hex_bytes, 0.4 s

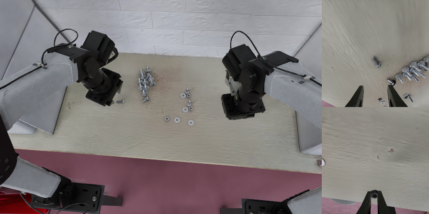R 198 627 254, 0 100 0, 99 0 13, 11. L -174 630 327, 15 98 12, 45 -18 88, 38. Camera 703, -4 91 41, 100 4 0

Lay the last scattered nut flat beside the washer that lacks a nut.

8464A89278127A63C6EE38487E089095B68F3D6993
